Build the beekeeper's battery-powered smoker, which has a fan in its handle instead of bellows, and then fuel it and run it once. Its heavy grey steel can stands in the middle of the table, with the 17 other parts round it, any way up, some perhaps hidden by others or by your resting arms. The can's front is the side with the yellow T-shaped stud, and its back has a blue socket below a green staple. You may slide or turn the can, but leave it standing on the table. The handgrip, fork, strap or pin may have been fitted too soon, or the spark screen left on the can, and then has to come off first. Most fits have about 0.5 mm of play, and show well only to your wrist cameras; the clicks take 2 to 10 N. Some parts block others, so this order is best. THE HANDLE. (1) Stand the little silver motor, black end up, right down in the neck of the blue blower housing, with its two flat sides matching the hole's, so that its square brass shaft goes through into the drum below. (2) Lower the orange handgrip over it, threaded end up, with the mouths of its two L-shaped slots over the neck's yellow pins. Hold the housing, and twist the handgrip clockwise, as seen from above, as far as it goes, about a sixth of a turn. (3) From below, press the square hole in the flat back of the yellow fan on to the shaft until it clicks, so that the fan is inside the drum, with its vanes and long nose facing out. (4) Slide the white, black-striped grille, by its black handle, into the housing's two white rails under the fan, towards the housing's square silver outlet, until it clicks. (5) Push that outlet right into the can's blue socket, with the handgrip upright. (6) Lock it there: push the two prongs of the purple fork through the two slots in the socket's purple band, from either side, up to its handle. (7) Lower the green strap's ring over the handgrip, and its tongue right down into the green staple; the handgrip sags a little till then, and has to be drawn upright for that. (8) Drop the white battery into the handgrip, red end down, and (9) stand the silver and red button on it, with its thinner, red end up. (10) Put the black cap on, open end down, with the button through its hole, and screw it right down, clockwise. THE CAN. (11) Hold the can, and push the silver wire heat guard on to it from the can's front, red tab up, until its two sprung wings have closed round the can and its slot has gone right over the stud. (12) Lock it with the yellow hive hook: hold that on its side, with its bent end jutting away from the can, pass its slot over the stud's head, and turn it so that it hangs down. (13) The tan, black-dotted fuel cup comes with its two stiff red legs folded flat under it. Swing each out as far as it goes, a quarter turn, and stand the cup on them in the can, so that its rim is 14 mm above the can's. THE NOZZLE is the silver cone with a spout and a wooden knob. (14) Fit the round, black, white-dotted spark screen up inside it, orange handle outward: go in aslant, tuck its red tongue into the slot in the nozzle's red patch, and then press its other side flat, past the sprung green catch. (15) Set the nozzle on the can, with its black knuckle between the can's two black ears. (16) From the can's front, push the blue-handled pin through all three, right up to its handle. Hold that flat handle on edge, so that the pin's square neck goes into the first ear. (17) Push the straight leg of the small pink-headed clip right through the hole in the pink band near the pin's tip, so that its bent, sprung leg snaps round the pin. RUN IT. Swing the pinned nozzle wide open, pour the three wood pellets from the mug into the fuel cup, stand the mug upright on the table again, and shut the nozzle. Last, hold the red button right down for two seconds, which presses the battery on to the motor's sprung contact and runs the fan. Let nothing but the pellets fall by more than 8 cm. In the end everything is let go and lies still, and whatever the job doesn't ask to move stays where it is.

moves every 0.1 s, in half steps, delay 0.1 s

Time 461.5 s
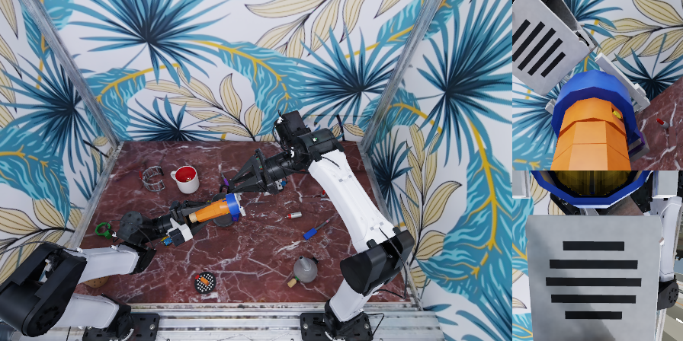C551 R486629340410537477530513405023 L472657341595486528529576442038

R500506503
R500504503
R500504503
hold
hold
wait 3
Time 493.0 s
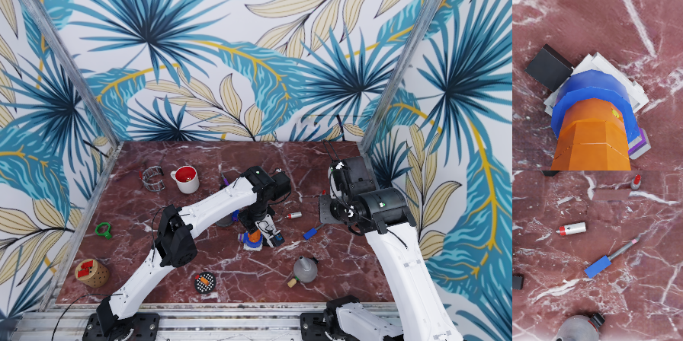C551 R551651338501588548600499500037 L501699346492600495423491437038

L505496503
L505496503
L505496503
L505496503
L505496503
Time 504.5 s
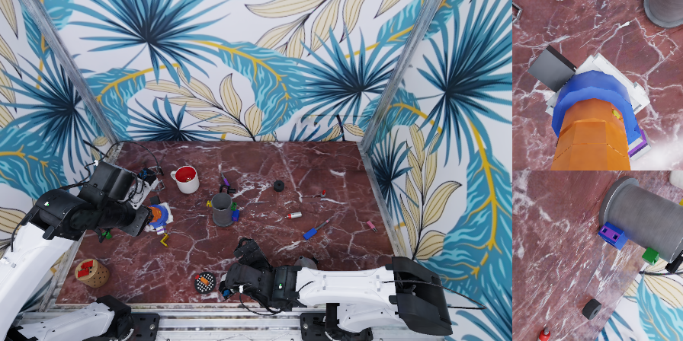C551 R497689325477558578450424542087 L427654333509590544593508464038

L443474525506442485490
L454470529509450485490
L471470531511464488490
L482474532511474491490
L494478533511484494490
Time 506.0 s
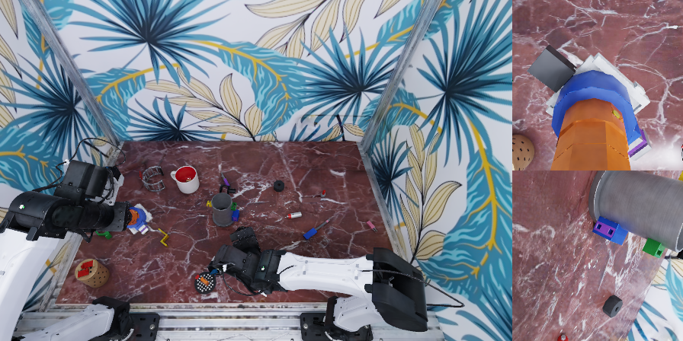C551 R493688334488565575472425560087 L416652331501591542600499500038

R467492552459576548500 L501480540513496500490
R471496550457578548500 L501480540513496500490
R474498547455578546500 L501480540513496500490
R472498545455578546500 L501480540513496500490
R473498543454578545500 L500482538513496500490
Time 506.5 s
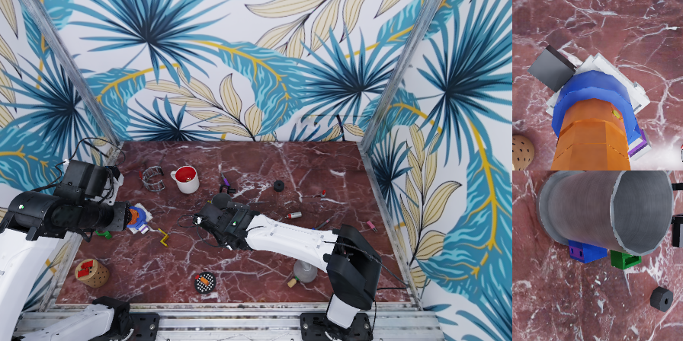C551 R485685349499579561528441576087 L416651331501591542600499500038

R473500537454576542500 L499486534510496500490
R474502534454574542500 L498492523508496501490
R477504526456568538500 L497492515507496502490
R481504521458564534500 L497494513504498502490
R483504514461554529500 L496494511
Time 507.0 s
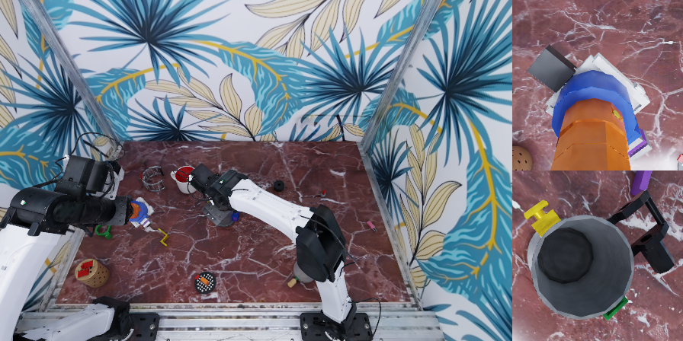C551 R478683361499590544570469564087 L416650335501589545600498501038

R483502511466548525500 L496494511
R488504504470540520500 L496496511
R488506502473536517500 L498496510
R492512499479528512500 L498496510
R495516497482520507500 L498496510
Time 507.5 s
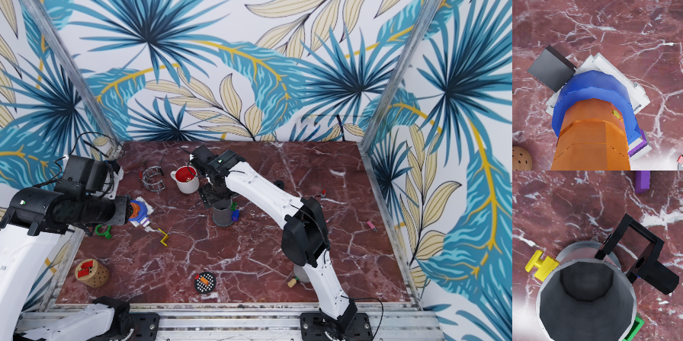C551 R474682367493596528590494542087 L416650335501589545600498502038

R496522495487512503500 L498496510
R496524498491508502500 L498496510
R496520498493506501500 L498496510
R497520500496504501500 L498498510
R499520498 L498498507
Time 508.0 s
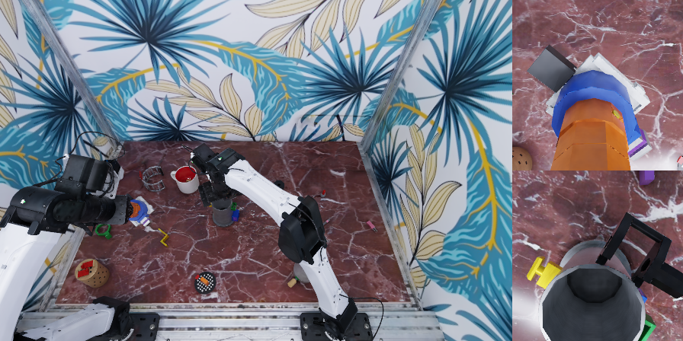C551 R474684368491597524593499537087 L416650335501589545600498502038

R500518497 L497498505
R500512497 L497498503
R499508496 L497498503
R500508497
R500508497
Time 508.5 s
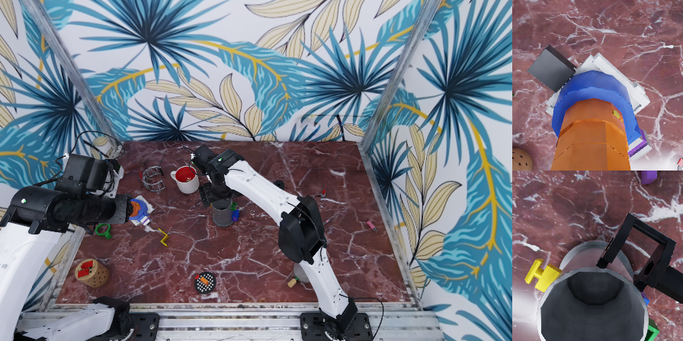C551 R473686368491597524593499536087 L416650336501589546600498502038

R500508497
R500508497
R499508496
R499508496
R500508497
R500508497
R500508497
R500508497
R500508497
R500508497
R500508497
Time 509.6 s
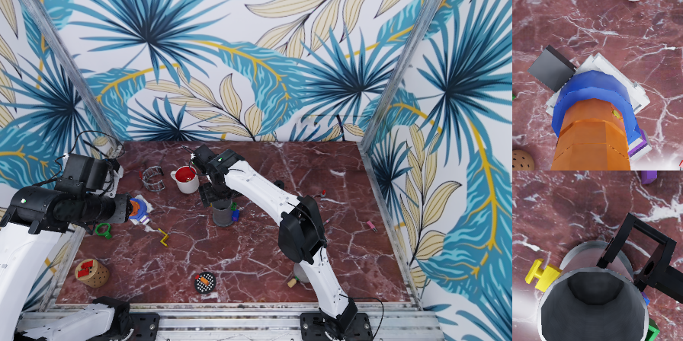C551 R473686368491597524593500536087 L416650336500589546600499502038

R500508497
R500506497
R500504497
hold
hold
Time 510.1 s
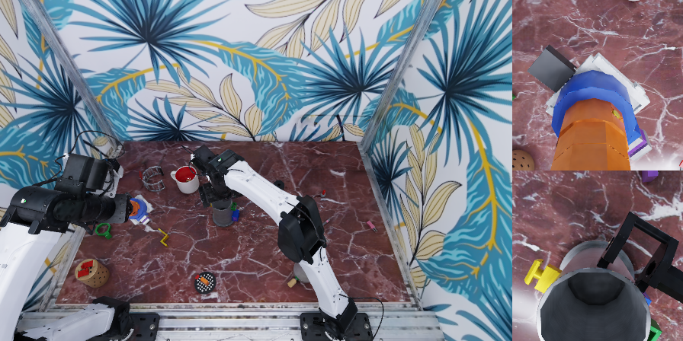C551 R473686368491597523593500536087 L416650336500589546600499502038

R500502497
hold
hold
hold
hold
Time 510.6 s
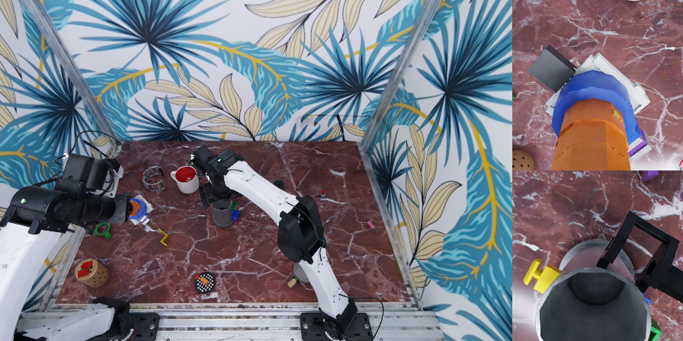C551 R473687368492597523593500535087 L416650336500589546600499502038

hold
hold
hold
R498496501
hold
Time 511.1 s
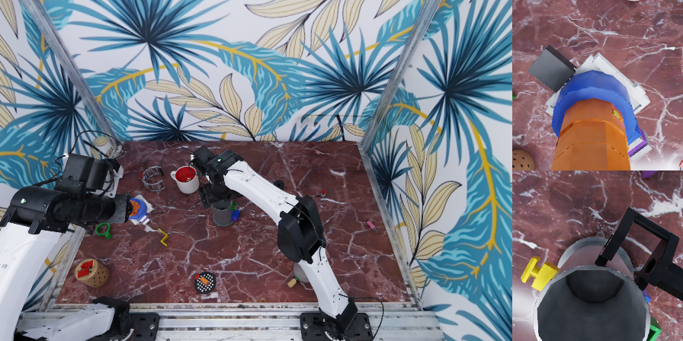C551 R474687367492597522594499535087 L416650336500589546600499502038

hold
hold
hold
hold
hold
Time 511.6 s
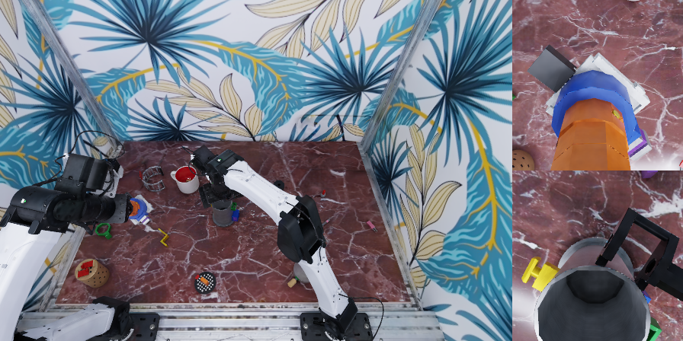C551 R474687367492597522594499535087 L416650336500589546600499502038

hold
hold
hold
hold
hold
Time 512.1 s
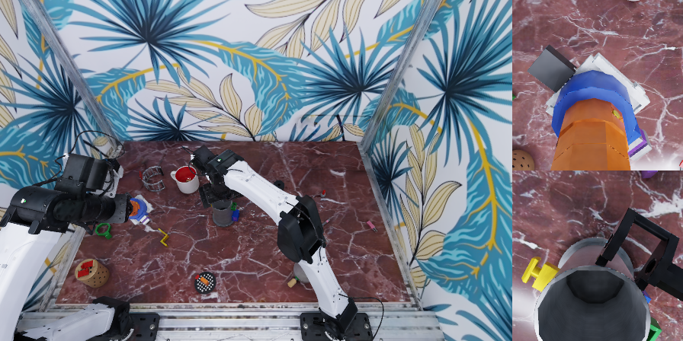C551 R474687367492597522594499535087 L416650336500589546600499502038

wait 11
R499508498
R498516501
R498526501
R500530503
R498530504
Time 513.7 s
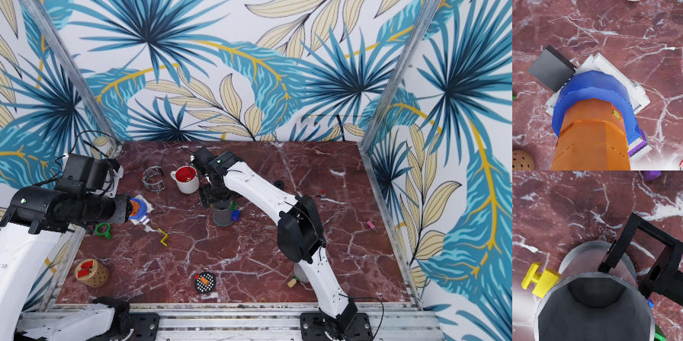C551 R473689368492597523594500535087 L416650336500589546600499502038

R498528504
R501528504
R503530503
R501530504
R502532506
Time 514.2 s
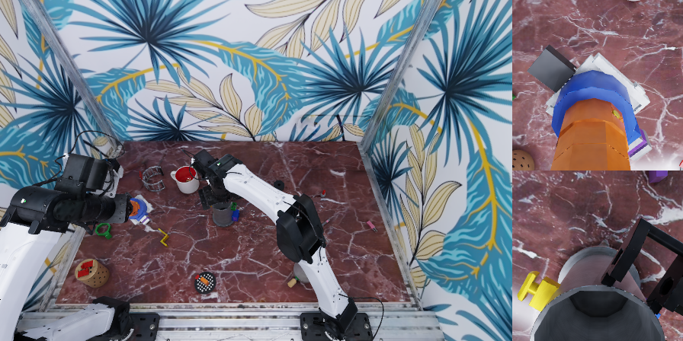C551 R472691368491597524594500535087 L416650336500589546600499502038

R504530505
R506528501496500495500
R507524499496498495500
R507522499496498495500
R507520499496498495500
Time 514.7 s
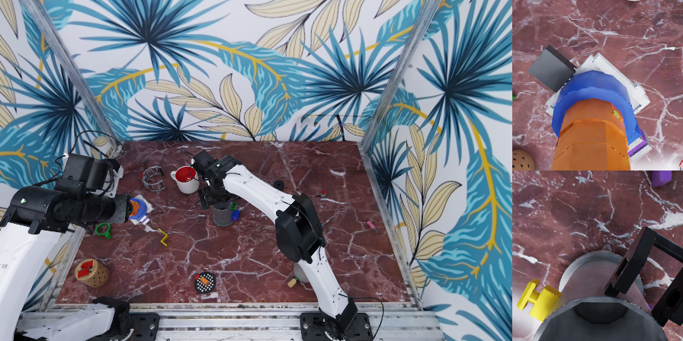C551 R471693369490597524593501535087 L416650336500589546600499502038

R509520498496500495500
R509520498496500495500
R509520498496500495500
R509520498496500495500
R509520498496500495500
R507518499
R506514501
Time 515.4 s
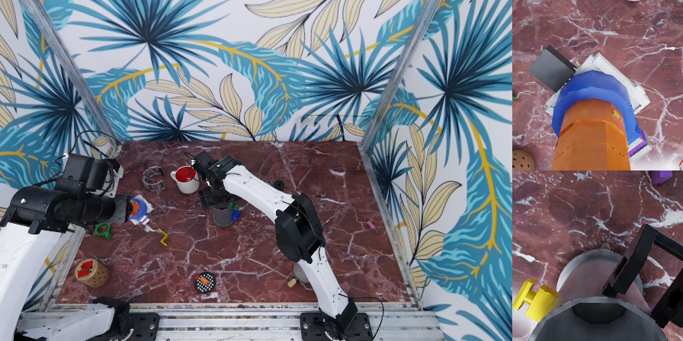C551 R472694369491597523593500536087 L416650336500589546600499502038

R503508500
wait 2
R501506502
R500512503
R500512503
R500508503
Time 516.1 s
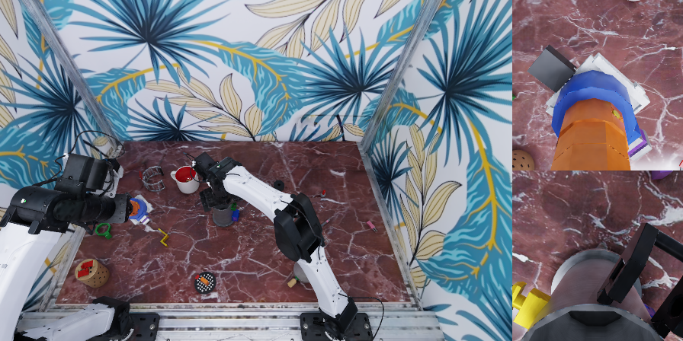C551 R472696369492597523593499536087 L416650336500589546600499502038

hold
hold
hold
R500500500500500500471
R500500500499500498471
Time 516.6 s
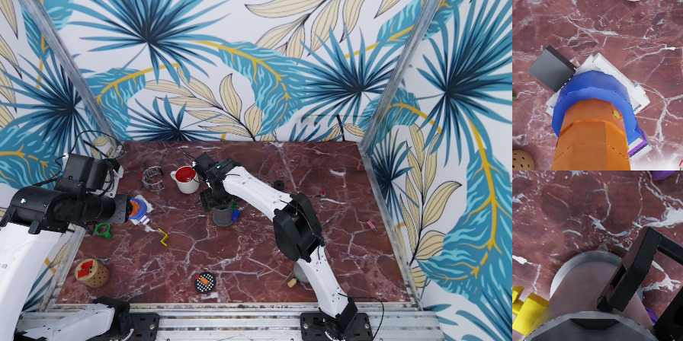C551 R472697369492597523593499536081 L416650336500589546600499502038

R500500500499500498484
R500500500499500498487
R500500500500500500487
R500500500500500500487
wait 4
R499500493
R500500487
R500500469499496498490
R501498453
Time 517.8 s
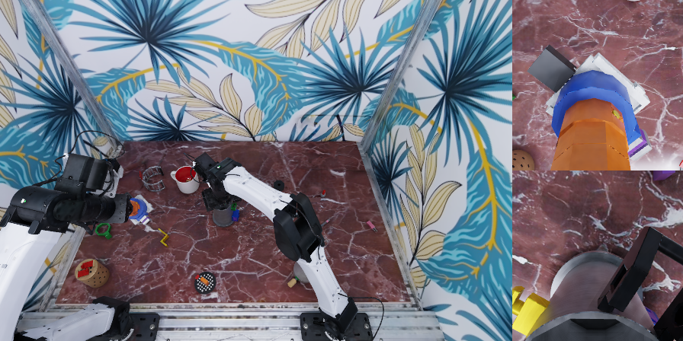C551 R472697369491597523593500536072 L416650336500589546600499502038

R501498435499494498490
R497498420496492498490
R497500407493492498490
R496502400489490496490
R497500404488492494490
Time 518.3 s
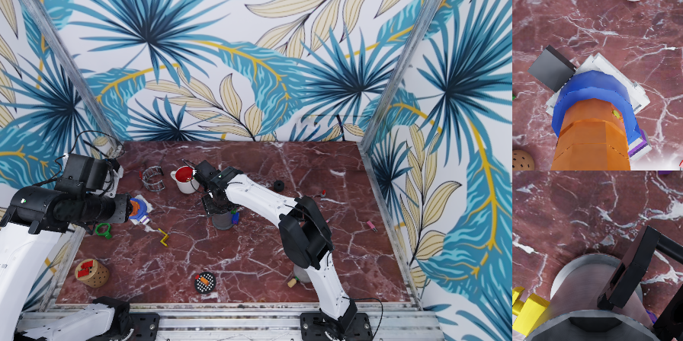C551 R472696364489595528592499538072 L416650336500589546600499502038

R499500416488492494490
R502498426489492496490
R503498431489492496490
R505500429488492494490
R503500431488492494490
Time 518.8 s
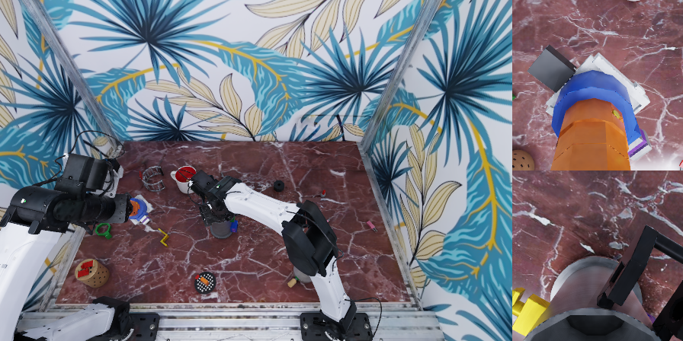C551 R471696357489595529592499539072 L416650336500589546600499502038

R504500432488492494490
R503500431488492494490
R504500435488492494490
R505500439488492494490
R504500445486492496490
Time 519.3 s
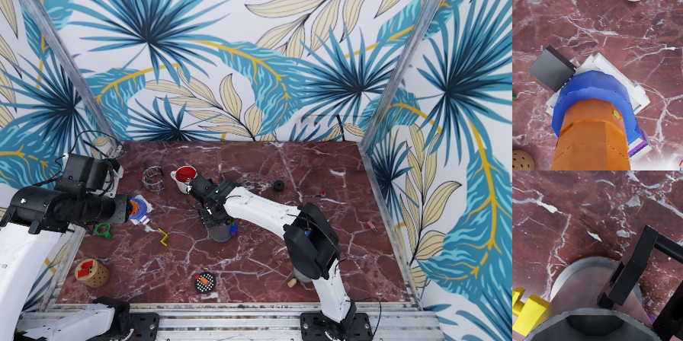C551 R471696354489595529592499540072 L416650336500589546600499502038

R507500448486492496490
R505500449486492496490
R505500449486492496490
R505500449486492496490
R505500449486492496490
R505500449487492493490
R505500452488494494490
R507500461488494494490
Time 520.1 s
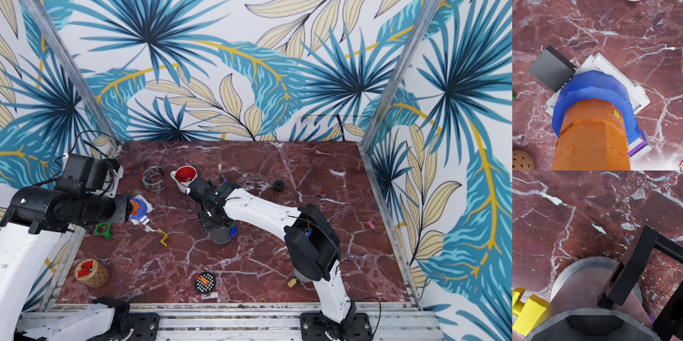C551 R471696352489595528591499541072 L416650336500589546600499502038

R507500471491496495490
R510500474491496495490
R510500474491496495490
R510500474491496495490
R510500474491496495490
R510500474491496495490
R508498475492496496490
R508500478492496496490
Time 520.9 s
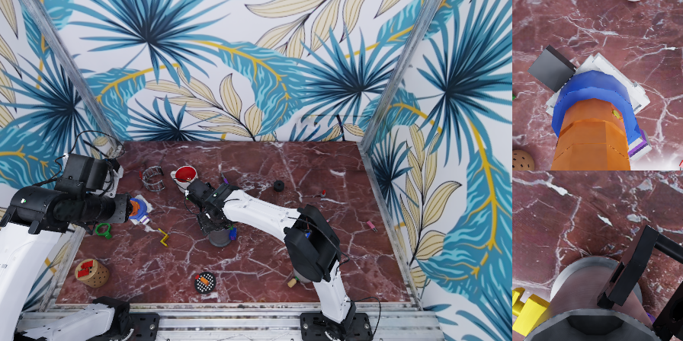C551 R471696350489596526591499542072 L416650336500589546600499502038

R509500485493498498490
R508500491
R508500494
R508500494
R506500495
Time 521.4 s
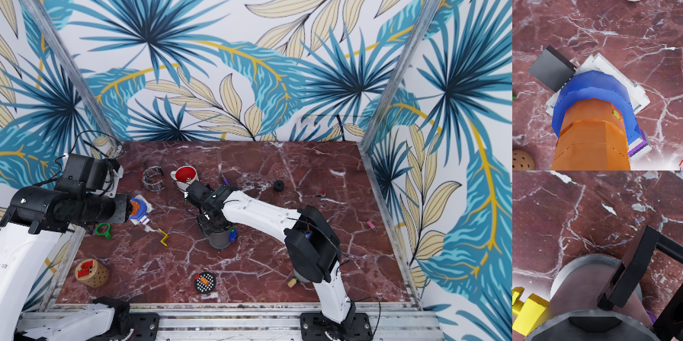C551 R471696348489596525590499543072 L416650336500589546600499502038

R506500495
R506498498
R506498498
R506498498
R506498498
R506498498
R506498498
R506498498
R504498499
R503498500
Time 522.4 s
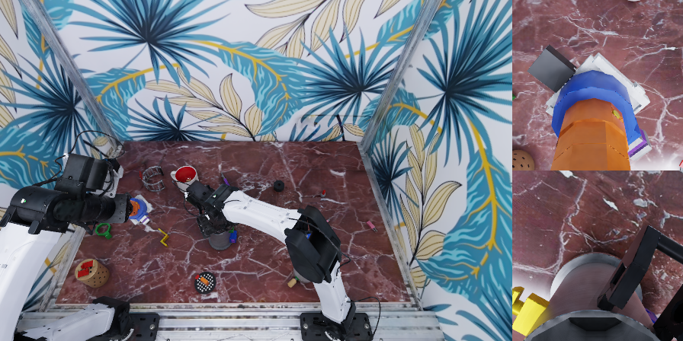C551 R471696347490597523590499544072 L416650336500589546600499502038

R504500502
R503498503
R503498503
R501500502500502500517
R499500498500500500517
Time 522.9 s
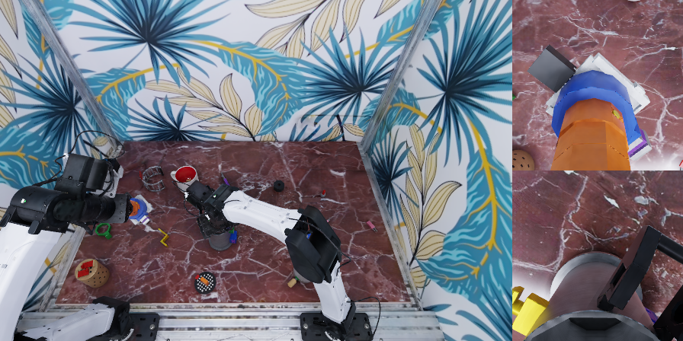C551 R471696347490597522590499544073 L416650336500589546600499502038

R498500501500502500513
R496498514507504502500
R491498520508506504500
R489496524511506507500
R489496524511506507500
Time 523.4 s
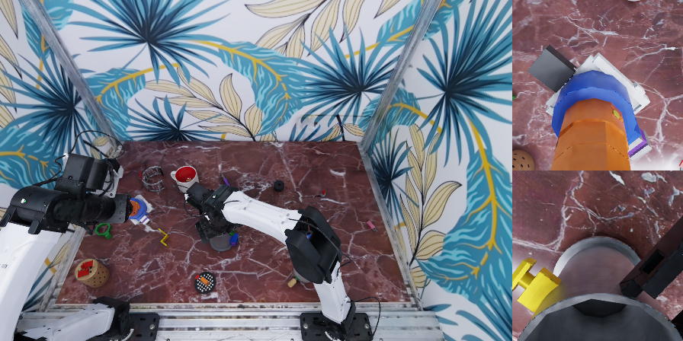C551 R473697344492598518588499547087 L416650336500589546600499502038

R489496524511506507500
R487496526512506506500
R487496526512506506500
R487496526512506506500
R487496526512506506500
R487496526512506506500
R487496526512506506500
R487496526511506507500
R488496523509506505500
R491496520509504505500
R489496519508504504500
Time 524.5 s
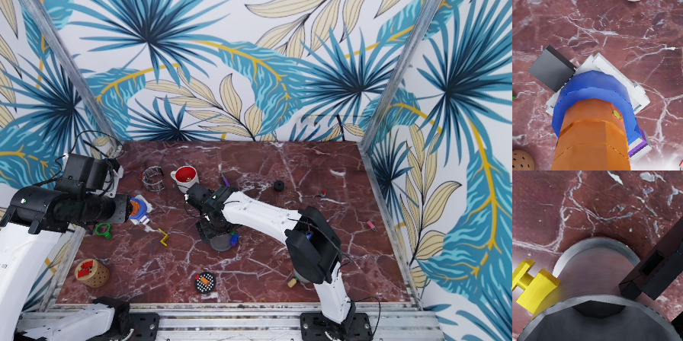C551 R473697344492598518589499546087 L416650336500589546600499502038

R489496519508502504500
R489494519508502504500
R489494519508502504500
R489494519508502504500
R489494519508502504500
R489494519508502504500
R491494518507502505500
R491494518507502505500
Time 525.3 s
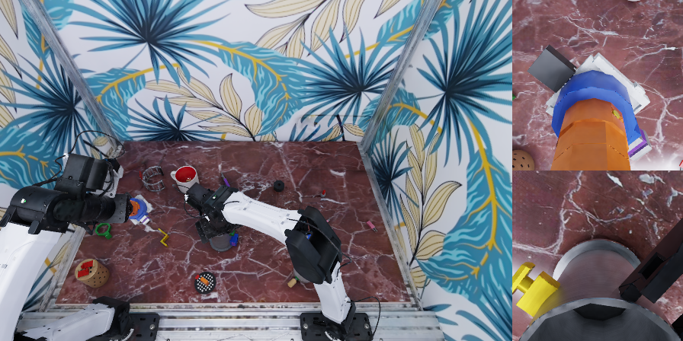C551 R472697344491598519589499545087 L416650336500589546600499502038

R494496515507502502500
R499496514
R500496513
R499498511
R499498511
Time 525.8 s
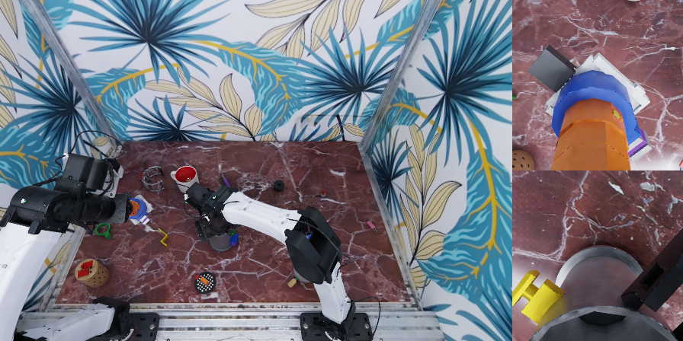C551 R472697345490597520590500544087 L416650336500589546600499502038

R499498511
R499498511
R500498510
R499498508
R499498508
R501498507
R501498507
R501498507
R499498508
R501498507
R499498506
R501490504 L501484502504500499490
R501484502 L501468502509500498490
R509464498 L501430502519500498490
R516446495 L501400502524500498490
R539422491505506503500 L513394500527510501490
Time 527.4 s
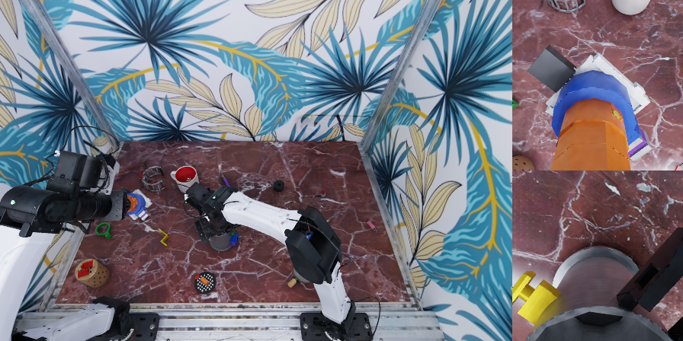C551 R472697345492597521590498544087 L416642336502585552600497502038

R562404491509510505500 L527408501525518505490
R599396492512516506500 L555462502515538516490
R631410490513522503500 L576502505510552525490
R651426493513526500500 L594534509509564534490
R657432494514528499500 L605550515512572537490
